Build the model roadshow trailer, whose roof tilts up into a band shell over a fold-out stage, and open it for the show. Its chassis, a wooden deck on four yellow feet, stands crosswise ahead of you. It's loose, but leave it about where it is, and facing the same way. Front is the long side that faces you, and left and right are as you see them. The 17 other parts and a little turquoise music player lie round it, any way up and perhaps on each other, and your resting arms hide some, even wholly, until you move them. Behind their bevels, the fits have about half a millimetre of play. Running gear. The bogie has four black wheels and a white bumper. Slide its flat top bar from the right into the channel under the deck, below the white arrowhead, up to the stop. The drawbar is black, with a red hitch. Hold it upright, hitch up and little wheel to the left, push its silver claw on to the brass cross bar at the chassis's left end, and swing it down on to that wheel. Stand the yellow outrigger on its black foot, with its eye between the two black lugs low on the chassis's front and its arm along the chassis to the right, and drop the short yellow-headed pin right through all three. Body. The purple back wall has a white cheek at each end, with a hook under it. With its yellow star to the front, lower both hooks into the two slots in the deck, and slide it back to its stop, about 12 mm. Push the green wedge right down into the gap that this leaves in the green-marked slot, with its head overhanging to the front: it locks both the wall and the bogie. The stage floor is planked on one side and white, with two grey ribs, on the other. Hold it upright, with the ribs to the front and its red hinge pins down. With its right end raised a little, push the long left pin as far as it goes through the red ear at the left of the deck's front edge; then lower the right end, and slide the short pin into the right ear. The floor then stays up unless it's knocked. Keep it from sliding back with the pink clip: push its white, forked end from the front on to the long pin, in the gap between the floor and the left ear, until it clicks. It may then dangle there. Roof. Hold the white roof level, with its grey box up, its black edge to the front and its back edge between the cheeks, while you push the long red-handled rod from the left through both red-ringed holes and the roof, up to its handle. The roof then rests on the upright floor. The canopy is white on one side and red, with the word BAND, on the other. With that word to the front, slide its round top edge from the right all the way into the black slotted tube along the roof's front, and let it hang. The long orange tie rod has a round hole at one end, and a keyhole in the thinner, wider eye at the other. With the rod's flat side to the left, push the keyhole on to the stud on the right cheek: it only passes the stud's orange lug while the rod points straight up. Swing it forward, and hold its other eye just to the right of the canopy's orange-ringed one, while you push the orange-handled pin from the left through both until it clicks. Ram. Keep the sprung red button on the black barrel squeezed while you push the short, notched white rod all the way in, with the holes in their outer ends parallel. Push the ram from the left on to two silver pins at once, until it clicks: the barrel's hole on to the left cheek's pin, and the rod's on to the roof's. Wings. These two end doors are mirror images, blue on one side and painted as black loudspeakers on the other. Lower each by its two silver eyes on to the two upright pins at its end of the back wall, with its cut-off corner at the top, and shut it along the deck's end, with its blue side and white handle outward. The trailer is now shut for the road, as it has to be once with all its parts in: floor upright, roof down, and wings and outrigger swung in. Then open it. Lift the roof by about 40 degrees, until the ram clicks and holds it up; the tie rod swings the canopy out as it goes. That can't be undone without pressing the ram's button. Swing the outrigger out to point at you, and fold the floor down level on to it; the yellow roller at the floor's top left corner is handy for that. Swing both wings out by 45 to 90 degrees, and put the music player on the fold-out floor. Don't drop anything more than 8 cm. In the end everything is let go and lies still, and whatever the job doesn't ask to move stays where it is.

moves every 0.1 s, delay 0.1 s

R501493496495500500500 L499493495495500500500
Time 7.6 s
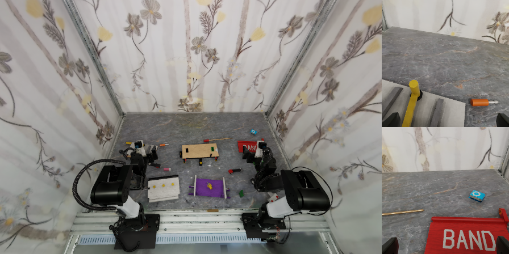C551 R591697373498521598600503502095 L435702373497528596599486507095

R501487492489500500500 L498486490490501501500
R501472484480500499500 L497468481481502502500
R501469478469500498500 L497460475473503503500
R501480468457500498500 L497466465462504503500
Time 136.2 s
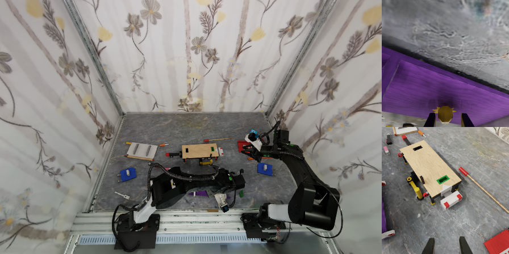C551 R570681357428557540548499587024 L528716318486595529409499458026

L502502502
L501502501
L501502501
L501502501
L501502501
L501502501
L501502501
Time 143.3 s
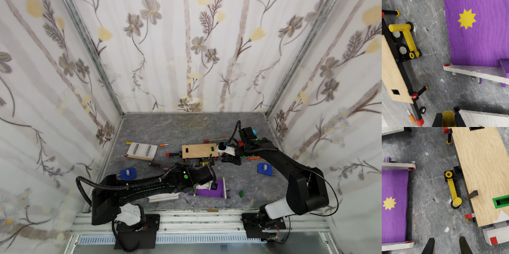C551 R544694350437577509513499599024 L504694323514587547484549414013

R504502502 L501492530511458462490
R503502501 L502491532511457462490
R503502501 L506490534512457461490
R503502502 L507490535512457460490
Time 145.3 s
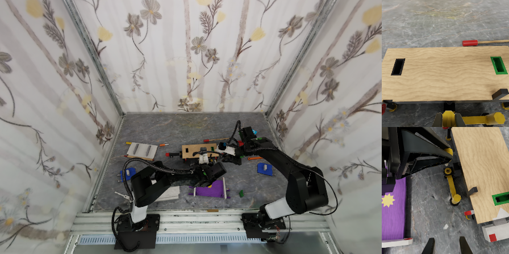C551 R545694350438578508512499599024 L516703355494553585600502506013

L502504502503498499490
L501504502503498499490
L501504502503498499490
L501504502503498499490
L501504502503498499490
L501504502503498500490
L501505501503498500490
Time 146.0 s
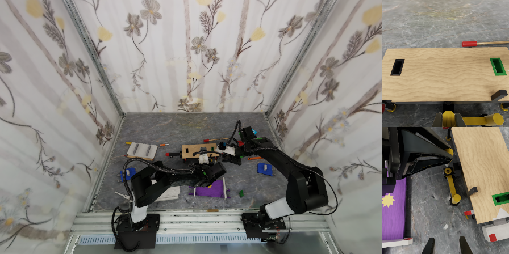C551 R545694350438578508512499599024 L516703355494552585600501506013

L501504501
hold
hold
hold
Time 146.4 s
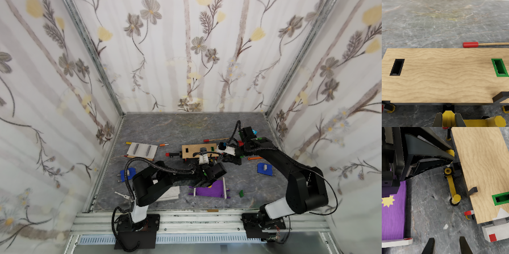C551 R545694350438578508512499599024 L516703356493551586600501507013

hold
hold
hold
hold
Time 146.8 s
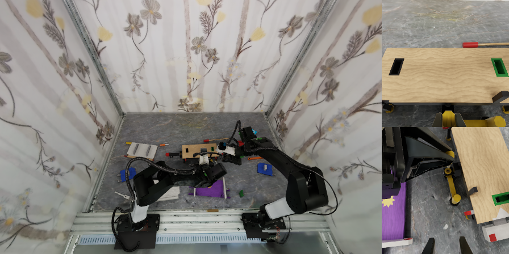C551 R545694350438578508512499599024 L516704356493550586600501508013

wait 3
L500501499
L500502499
L500504499
L499506500
L499507499
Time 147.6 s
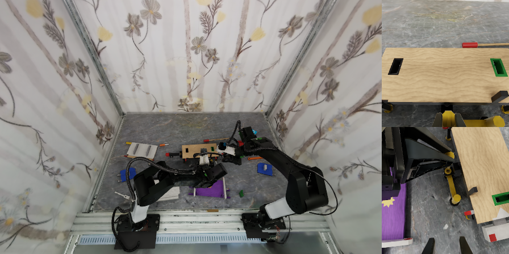C551 R545694350438578508512499599024 L517704356493550586600500508013

L499507499
L498505499
L498504499
L497503499
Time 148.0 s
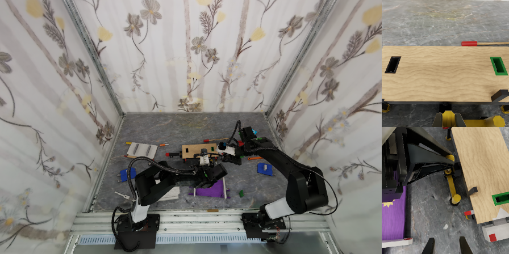C551 R545694350438578508512499599024 L517705356493550586600500508013

L497503499
L497503499
L497503499
L497503499
L497502499
L498501499
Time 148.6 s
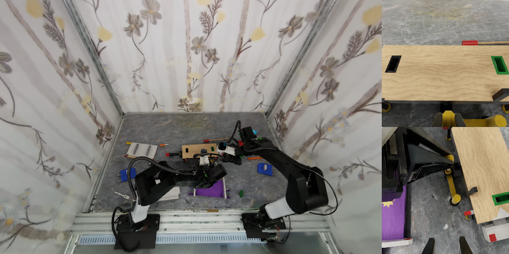C551 R545694350438578508512499599024 L517706356493550586600500508013

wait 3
L500500500
L500501500
L500502500
L500504500
L500505500
L500506500
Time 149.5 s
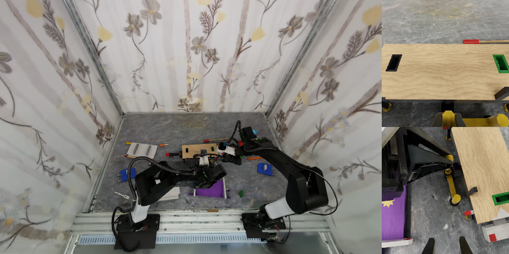C551 R545694350438578508512499599024 L516706355493550586600501508013

L500506500
L500505500
L501505501
L501505501
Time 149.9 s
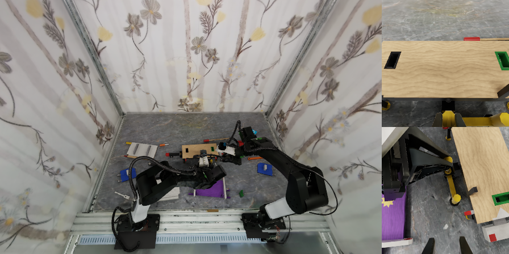C551 R545694350438578508512499599024 L516708355493550586600501508013

L501505501
L500505501
L500506500
L500507500
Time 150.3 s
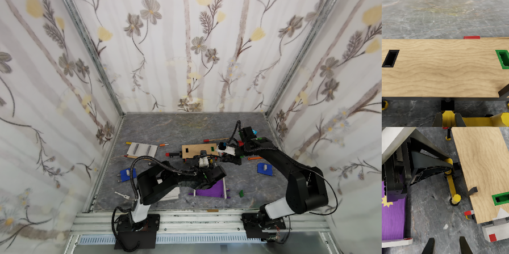C551 R545694350438578508512499599024 L516709355493550586600501508013

L500508500
L500508500
L500509500
L500509500
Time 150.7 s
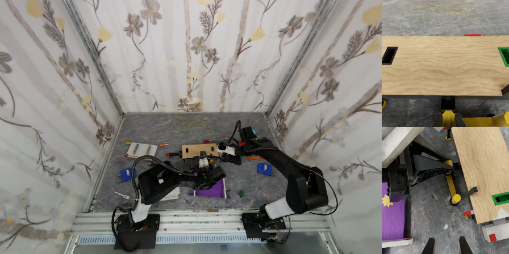C551 R545694350438578508512499599024 L516711355493550586600500508013

L500510500
L500510500
L500509501
L499508502
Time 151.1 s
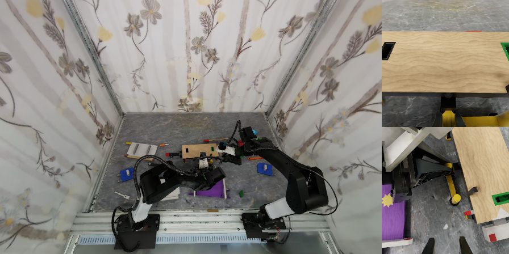C551 R545694350438578508512499599024 L516713355493550587600500508013

L499505501
L499504501
L499503501
L499503501
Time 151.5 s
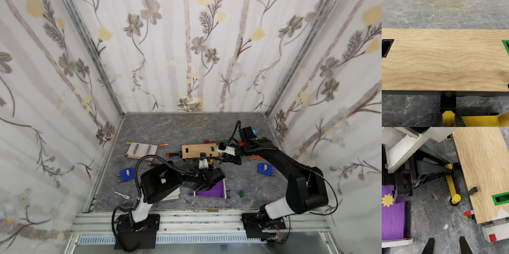C551 R545694350438578508512499599024 L516714356493549587600500508013

L499503501
L499503501
L499503501
L499503501
L500503501
L500503500
L500503500
L500503500
L500503500
L500503500
L500503500
L500503500
L500503500
L500502500
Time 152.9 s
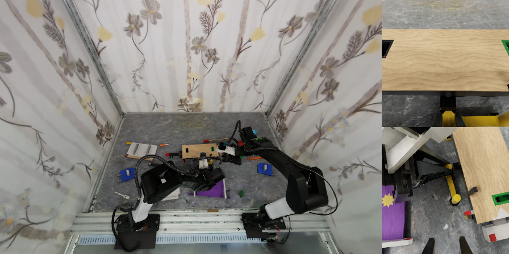C551 R545694350438578508512499599024 L516714356493549587600500508013

L500502500
L500500500500500500490
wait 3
L500500500500500500525
L500500500500500500525
L501499497500500500520
L502495495
L503491490
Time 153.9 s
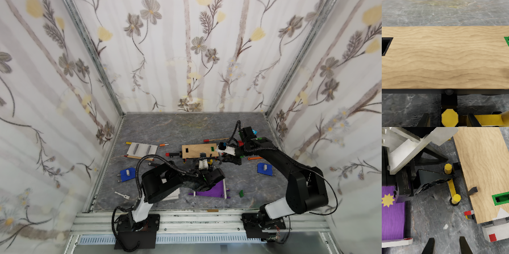C551 R545694350438578508512499599024 L516715355493550587600501508037

L502488487
L503486485
L503483488
L502480491502499497500
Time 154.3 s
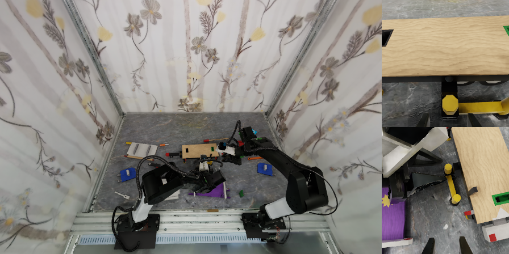C551 R545694350438578508512499599024 L516716352492551586600504506037

L502477492503499496500
L503475492504499496500
L504474491504499496500
L503475492504499496500
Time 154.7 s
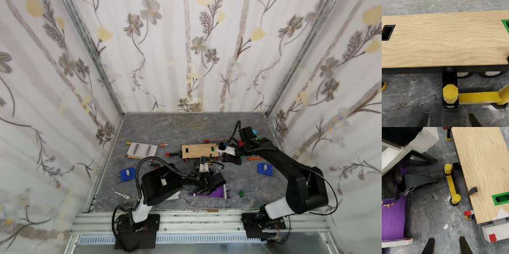C551 R545694350438578508512499599024 L516716350493552585600505506037

L502476495504498496500
L502476498505498496500
L502476500505498496500
L503476501505498496500
